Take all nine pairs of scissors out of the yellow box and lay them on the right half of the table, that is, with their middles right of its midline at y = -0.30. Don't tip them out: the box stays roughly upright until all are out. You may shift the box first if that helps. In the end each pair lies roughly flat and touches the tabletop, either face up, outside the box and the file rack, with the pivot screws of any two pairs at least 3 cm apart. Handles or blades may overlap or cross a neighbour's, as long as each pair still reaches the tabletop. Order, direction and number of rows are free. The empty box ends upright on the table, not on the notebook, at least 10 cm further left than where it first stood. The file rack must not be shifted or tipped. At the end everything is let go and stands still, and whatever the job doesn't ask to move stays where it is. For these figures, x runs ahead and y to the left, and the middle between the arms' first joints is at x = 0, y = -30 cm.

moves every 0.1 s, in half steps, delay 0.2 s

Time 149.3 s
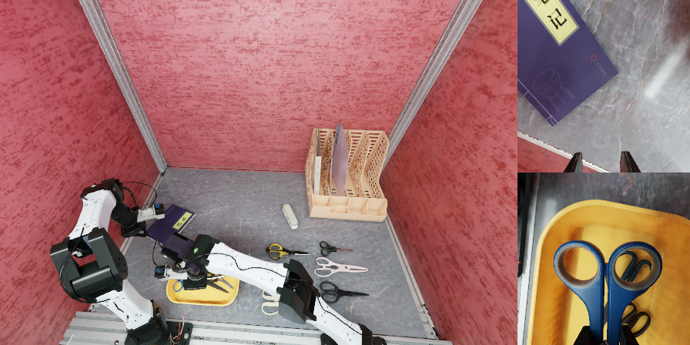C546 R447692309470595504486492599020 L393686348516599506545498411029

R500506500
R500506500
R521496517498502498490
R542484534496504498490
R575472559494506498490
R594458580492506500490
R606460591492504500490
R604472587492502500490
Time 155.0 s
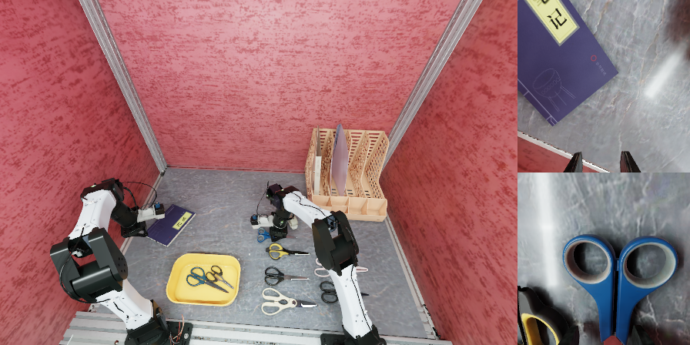C546 R515714359481597486503515599037 L393686348516599506545498411029

R456390490516512501500
R430402453516522499500
R406412416514530495518
R392406409518534497518
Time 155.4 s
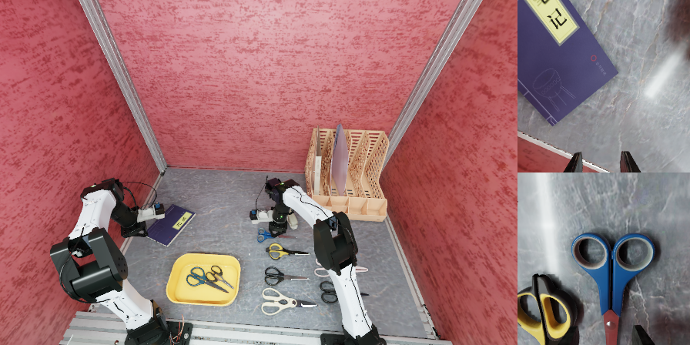C546 R513706358484598487507514599037 L393686348516599506545498411029

R392404419524540499510
R401408424524546499500
R405412426522548499500
R401412426522550501500
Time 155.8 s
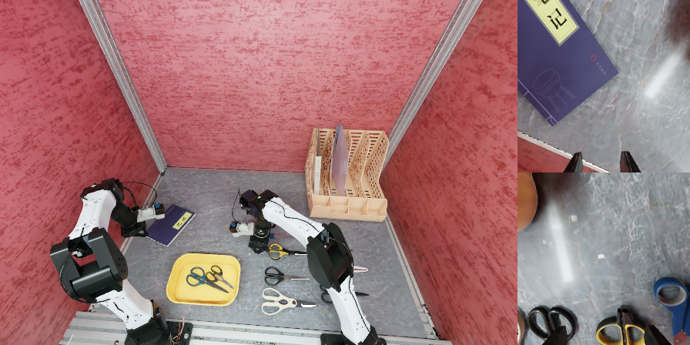C546 R495698336494599492520509597055 L393686348516599506545498411029

R409426440522546505500
R424450451518542505500
R440478461514538503500
R440492467512534503500
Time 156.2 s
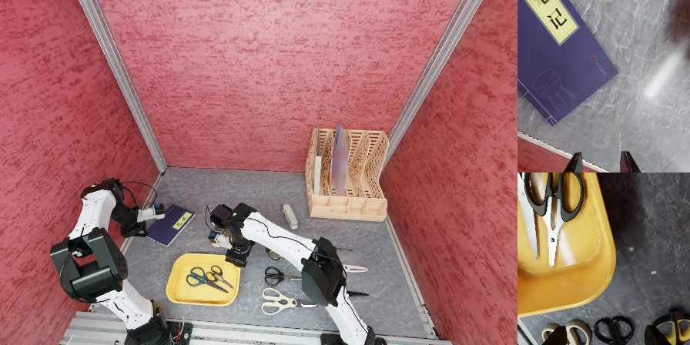C546 R481691322497600499535502594055 L393686348516599506545498411029

R439508471512530505500
R432518467514526507500
R439516477513520511500
R441508489513518515500
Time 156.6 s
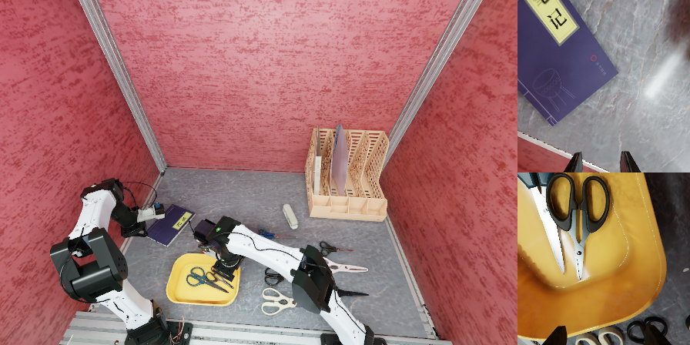C546 R477696315504600500545498589055 L393686348516599506545498411029

R450492506513514517500
R459482516513510519500
R463476520513506519500
R463474520511504522500
